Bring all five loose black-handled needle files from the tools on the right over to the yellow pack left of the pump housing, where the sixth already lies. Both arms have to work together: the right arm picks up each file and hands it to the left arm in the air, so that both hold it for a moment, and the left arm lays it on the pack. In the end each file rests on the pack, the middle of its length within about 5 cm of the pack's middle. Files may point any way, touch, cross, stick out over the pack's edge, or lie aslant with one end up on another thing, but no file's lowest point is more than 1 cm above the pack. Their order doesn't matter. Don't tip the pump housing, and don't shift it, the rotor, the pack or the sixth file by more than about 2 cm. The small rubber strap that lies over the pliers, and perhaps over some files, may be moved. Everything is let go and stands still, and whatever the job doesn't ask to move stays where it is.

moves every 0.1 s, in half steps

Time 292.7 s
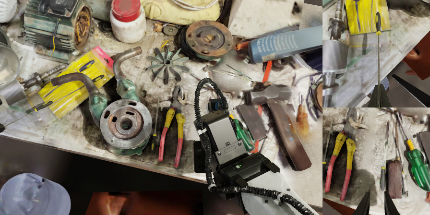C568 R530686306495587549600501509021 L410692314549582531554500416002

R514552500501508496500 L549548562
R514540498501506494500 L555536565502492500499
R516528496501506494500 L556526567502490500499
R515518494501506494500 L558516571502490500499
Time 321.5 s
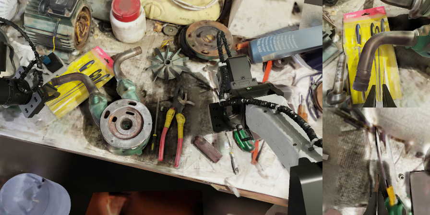C568 R540698326496597524598499519002 L437692336549580535555502417010

R500500500500500500514
R500500500500500500512
R498500500500500500508
hold
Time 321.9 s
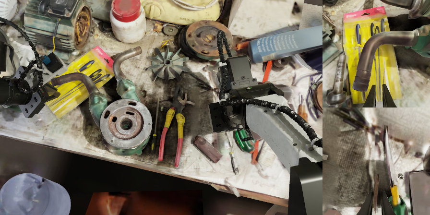C568 R541698326496597524598499519013 L437692336549580535555502417010

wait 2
R498476498502500500500
R499450496506500501500
R502444469514500502500
R506438441523500505500
R507436434527498504500
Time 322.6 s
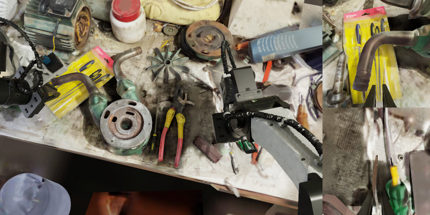C568 R543697317496597524598499519013 L437692336549580535555502417010

R503440445535498507500
R497448462540498509500
R499458460537498507500
R496458482533498506500
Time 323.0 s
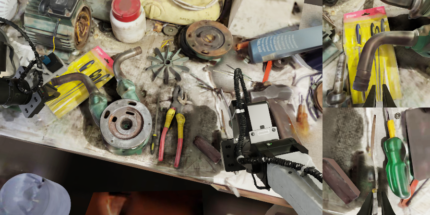C568 R545695305494594533598499519013 L437692336549580535555502417010

R491462495531498506500
R490468499529498506500
R491472493525498505500
R492472497523500503500
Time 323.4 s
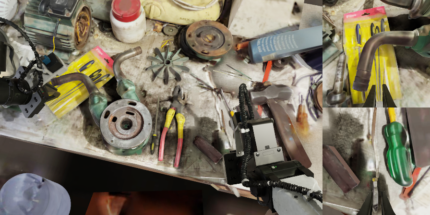C568 R546695300493592539598499519013 L437692336549580535555502417010

R490468503523500503500
R493470505523500503500
R494470503521500503500
R494470503521500503500
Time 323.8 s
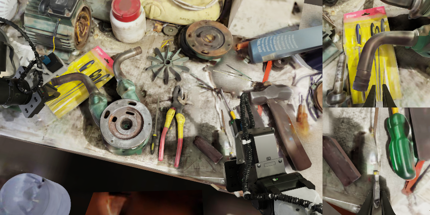C568 R546696297492591542598499520013 L437692336549580535555502417010

R495470505521500503500
R493470509519500504500
R492468515518500502500
R491468519516502502500
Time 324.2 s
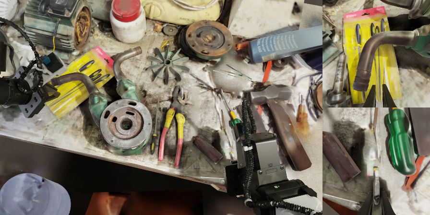C568 R546696296491590544598500520013 L437692336549580535555502417010

R492468517516502502500
R494468515514502502500
R494470515514502502500
R496474515512502500500
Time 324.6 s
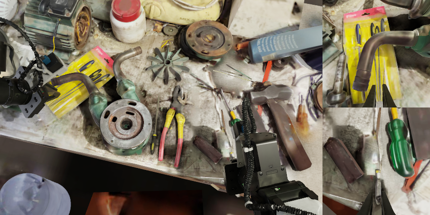C568 R545694297491588547598499521013 L437692336549580535555502417010

R497484508508502501500
R501494504
hold
hold
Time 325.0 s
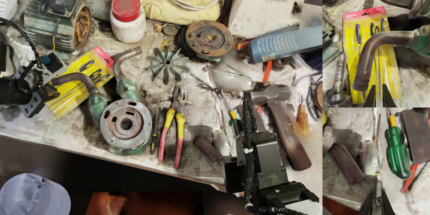C568 R545692298491586550598499520013 L437692336549580535555502417010

hold
R504506501500500500509
R506510503500500500509
R506510503500500500505
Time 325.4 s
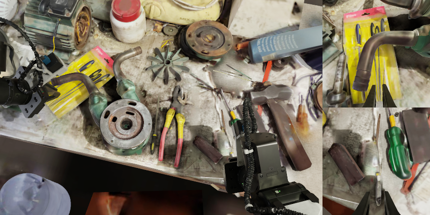C568 R545692298491586550598499520022 L437692336549580535555502417010

R504516501
R504520501
R504522499
R504526499
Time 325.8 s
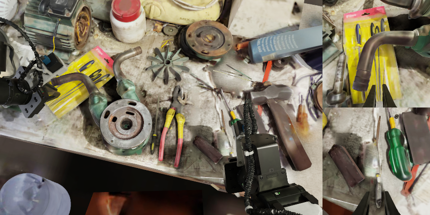C568 R545693299490585552598499520022 L437692336549580535555502417010

R504532497494498499500
R504530497494498499500
R504528497494498499500
R504524497494498499500
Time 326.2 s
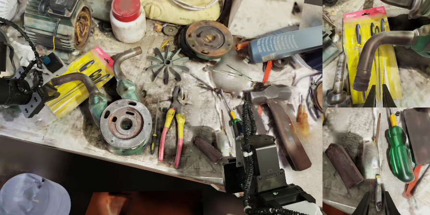C568 R545694299490585552598499520022 L437692336549580535555502417010

R504526497494498499500
R503528495494498499500
R503530494494498499500
R503530495494498499500
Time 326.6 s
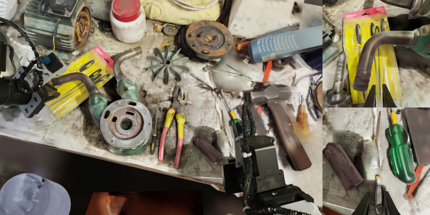C568 R545696299490585552598499520022 L437692336549580535555502417010

R501526496494498499500
R502522498494498499500
R501518496494498499500
R503518495494498499500
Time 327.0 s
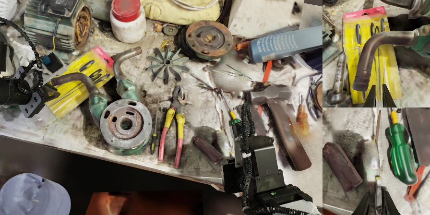C568 R545696299490585552598499520022 L437692336549580535555502417010

R503518494494498499500
R503520494494498499500
R503516495494498499500
R501510496
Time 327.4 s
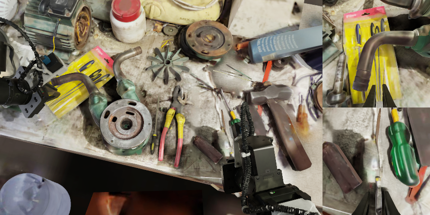C568 R544697299490585552598499520022 L437692336549580535555502417010

R500500500500500500500
hold
hold
hold
R500500500500500500478 L495474497500500498517
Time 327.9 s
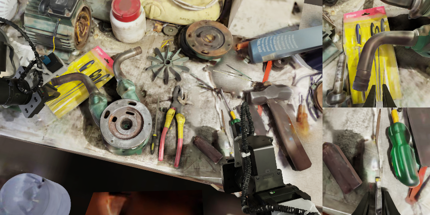C568 R544697299490585552598499520014 L437692336549580534555502417014

R500500500500500500478 L491446493500500498517
R500480500500500500494 L491422493508510499509
R500460498 L489414495516522498500
R496420501500490500500 L490426489520534497500
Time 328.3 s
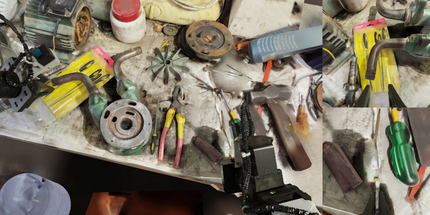C568 R545697299491586551598499520005 L435681337550578538552509415027

R490382503500482500500 L495438480522542497500
R470364516504468501496 L503442477524548497500
R449372513502456502496 L509436477527550494500
R430410503496452501496 L515434478527550494500
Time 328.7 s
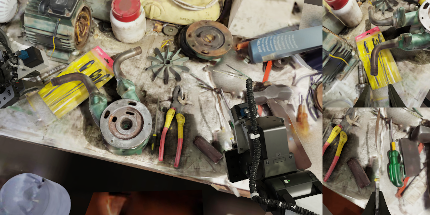C568 R541679304485584553595497531005 L433672335556574537534520408027

R417436497494450501496 L521438475527546492500
R421456495494456501496 L521452477521540493500
R415470499494456501496 L528462472519538493500
R412472506494458501496 L536468471519538493500
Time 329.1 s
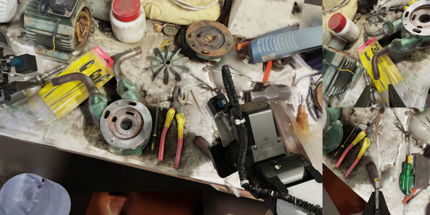C568 R531674305476585547587497549005 L435666333563570534516531406027

R415470510498460502496 L537472473519532493500
R411466512501460504496 L543480472521534491500
R409466510501458504496 L552490469521536491500
R415466510501462504496 L550502469517534492500
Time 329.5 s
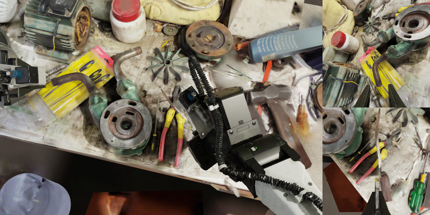C568 R518672309469586541577497564005 L440662330568566532502541409027

R409466510501460504496 L550514467517536494500
R407466511499458504496 L551514473521536493500
R414468508499460504496 L545512478521532493500
R412468506499458504496 L548510481525534493500
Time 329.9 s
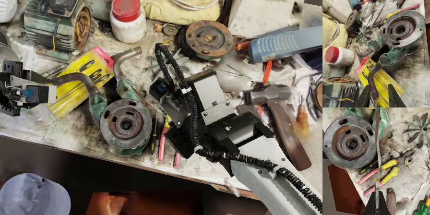C568 R506669313462585536565497576005 L446665326572564526488548413027

R409468502499456504496 L550510485527536492500
R413468502499460504496 L548510485525532491500
R417470497497460505496 L547512490521530491500
R427474494496464503496 L542516494519526491500
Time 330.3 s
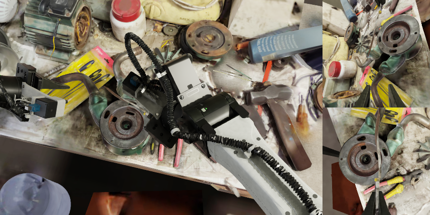C568 R495667316457585530552497585005 L451666324576561522476558422027

R430474493496466503496 L540516497515526492500
R440478490496470503496 L536520495511522492500
R451480484494474503496 L527522494505518493500
R467482482494480503496 L527524494503512494500
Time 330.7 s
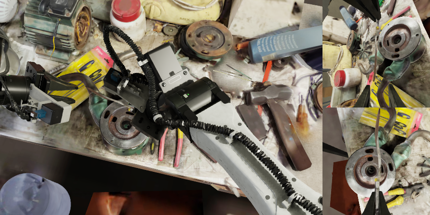C568 R488665318454585525543497590005 L455666325578559520470564429027

R477484481495486505496 L529526494499508492500
R481486480497488505496 L529528494495506493500
R479484483497490505496 L528526498495504495500
R482484484497492505496 L526526500493502495500
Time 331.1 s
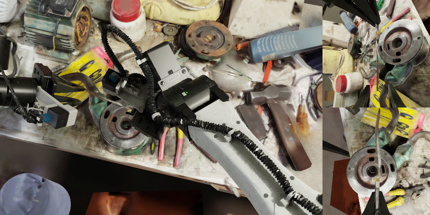C568 R487665317454586523541497591005 L459667324579558519468566432027

R482484484497492505496 L524530499491500495500
R482486486499492504496 L520530499489498495500
R487490492499494504496 L512530500490498497500
R493494495 L508526501492498497500
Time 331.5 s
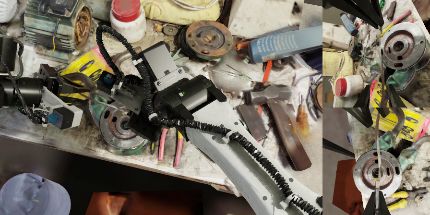C568 R485664316451585520537499593005 L461668324580557519469566432027

L506526499492498499500
L506526497492498499500
L504526497490498499500
L504522497492498499500
